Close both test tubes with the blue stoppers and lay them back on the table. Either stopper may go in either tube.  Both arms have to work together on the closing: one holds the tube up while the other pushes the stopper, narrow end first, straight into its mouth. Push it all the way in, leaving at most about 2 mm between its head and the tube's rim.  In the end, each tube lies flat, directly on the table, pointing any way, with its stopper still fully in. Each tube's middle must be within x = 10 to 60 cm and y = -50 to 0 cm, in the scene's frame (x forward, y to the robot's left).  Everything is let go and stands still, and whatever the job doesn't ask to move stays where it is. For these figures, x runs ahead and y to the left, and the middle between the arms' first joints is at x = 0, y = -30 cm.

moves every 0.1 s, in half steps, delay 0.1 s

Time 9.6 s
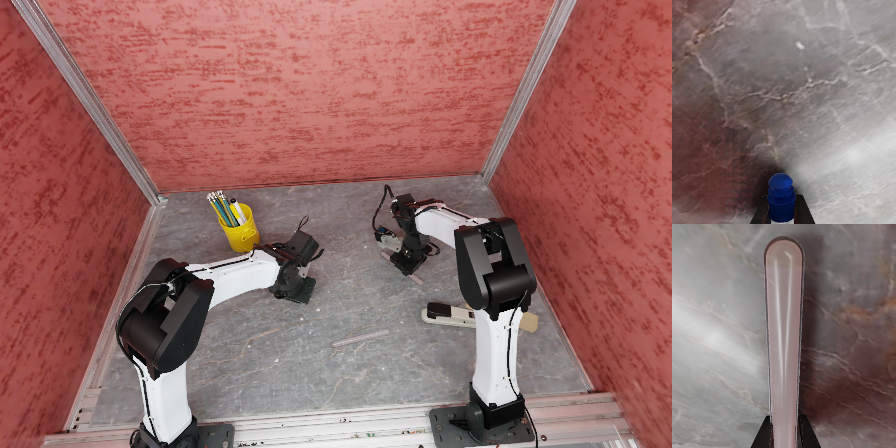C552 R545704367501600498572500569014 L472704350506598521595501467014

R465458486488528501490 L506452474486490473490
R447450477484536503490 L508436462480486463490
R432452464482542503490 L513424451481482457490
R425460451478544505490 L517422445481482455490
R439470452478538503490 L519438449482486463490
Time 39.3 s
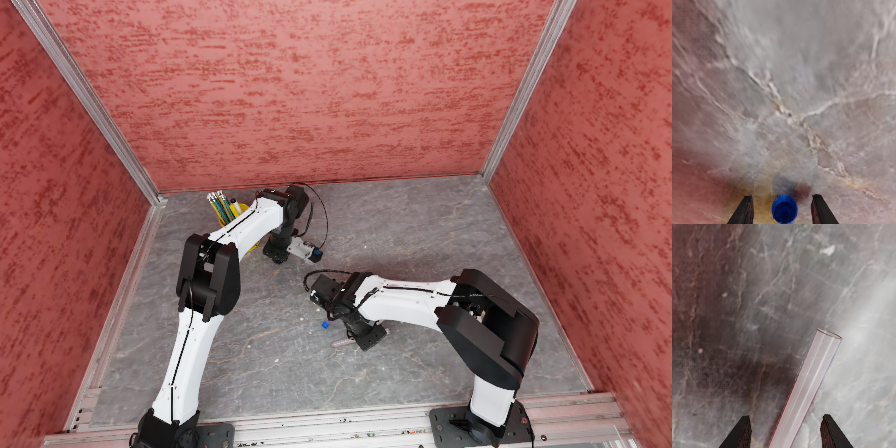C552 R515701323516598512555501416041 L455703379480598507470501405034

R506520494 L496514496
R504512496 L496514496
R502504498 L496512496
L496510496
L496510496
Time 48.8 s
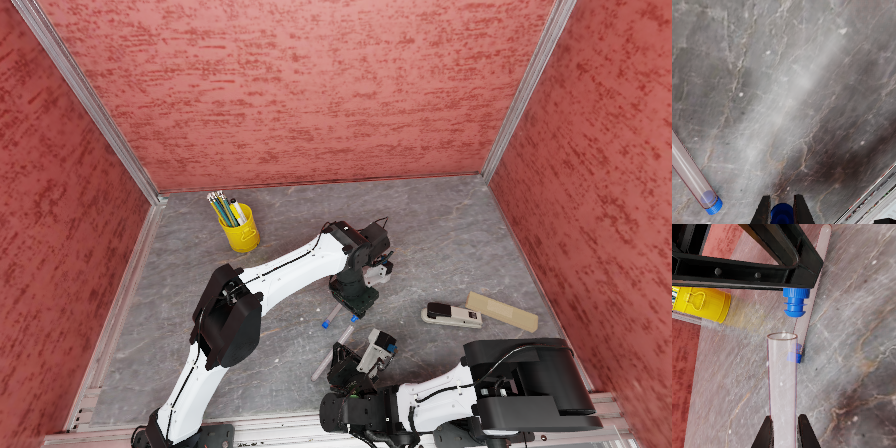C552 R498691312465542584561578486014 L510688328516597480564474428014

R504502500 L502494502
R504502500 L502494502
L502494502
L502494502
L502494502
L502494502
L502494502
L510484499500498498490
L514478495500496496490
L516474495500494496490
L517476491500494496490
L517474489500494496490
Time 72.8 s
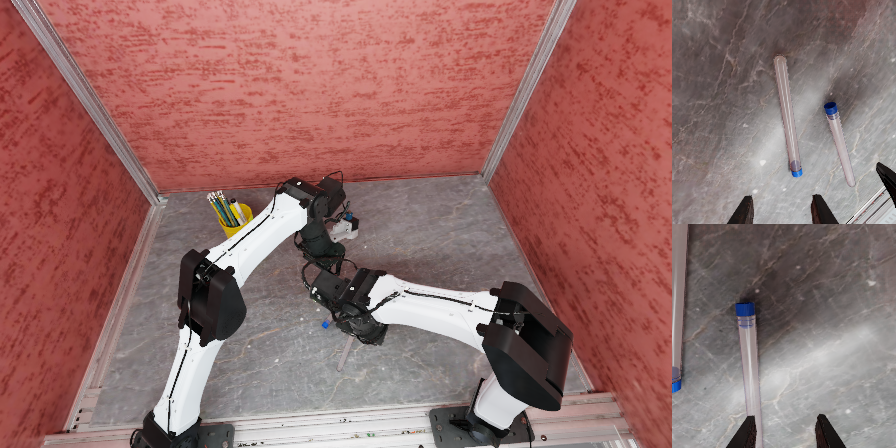C552 R514689319510598515591497460035 L494677351523596486569473433034

R513478481
R509478485
R505482486
R503484488
R501484488
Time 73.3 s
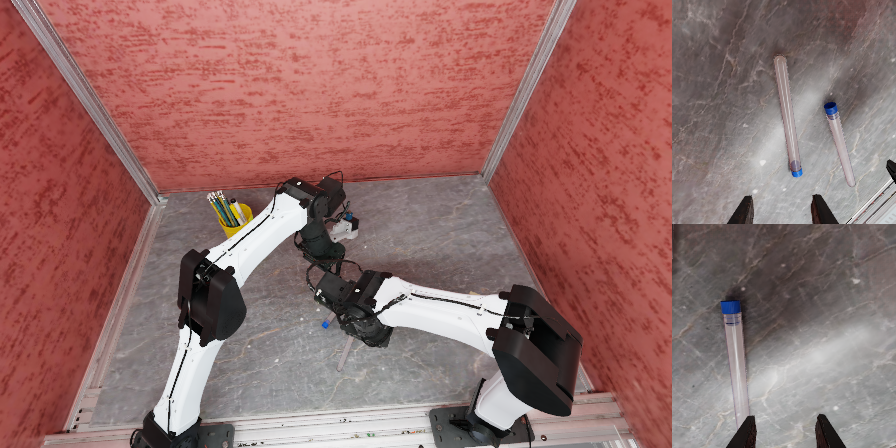C552 R516688318509598515591497460035 L494677351523596486569473433034

R501484488
R501484488
R501484488
R501484488
R501484488
R501486490
R500490494
R500498496
hold
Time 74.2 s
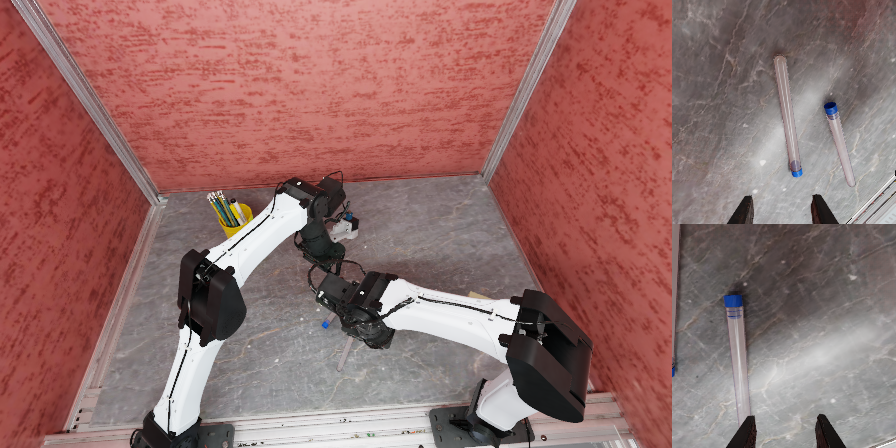C552 R516686317508598516592500460035 L494677351523596486569473433034

hold
hold
hold
hold
hold
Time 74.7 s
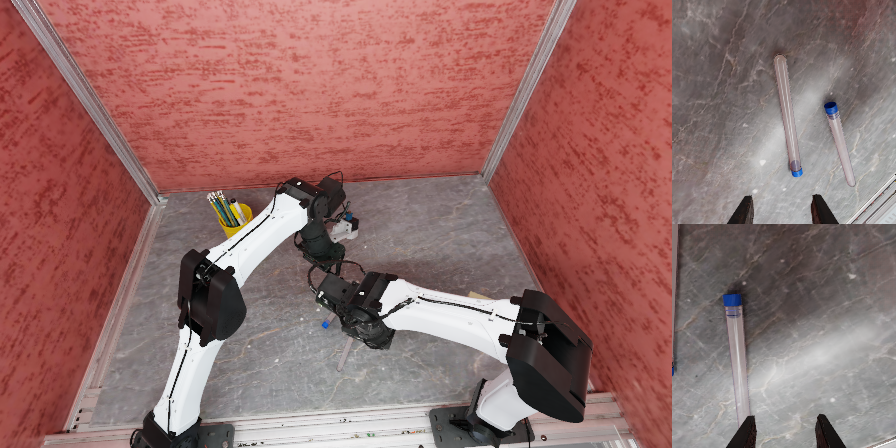C552 R516686317507598516592500460035 L494677351523596485569473433034

hold
hold
hold
hold
hold
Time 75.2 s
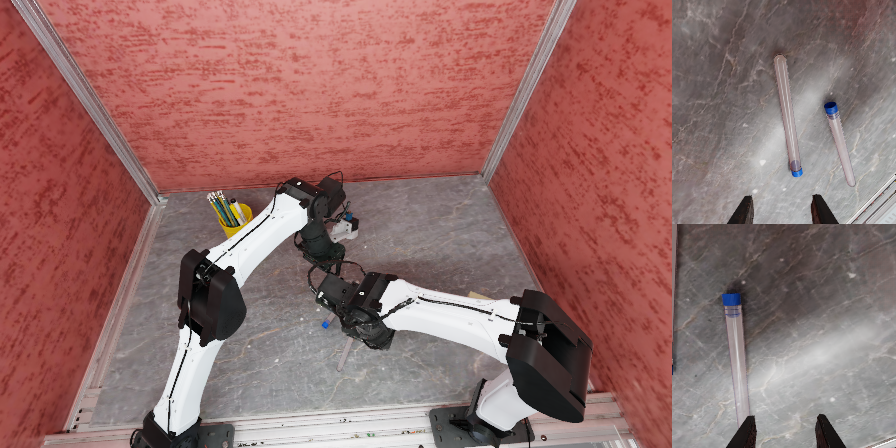C552 R516686317507598516592499460035 L494677351523596485569473433034

hold
hold
hold
hold
hold
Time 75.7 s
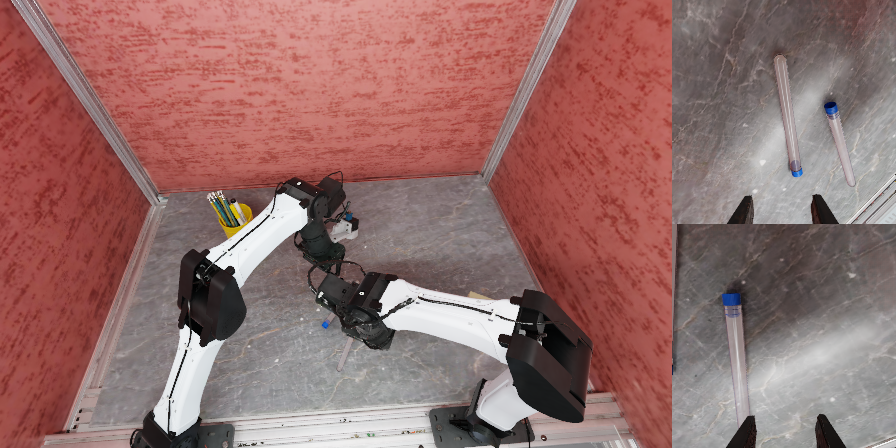C552 R516686317507598516592499460035 L494677351523596485569473433034

done
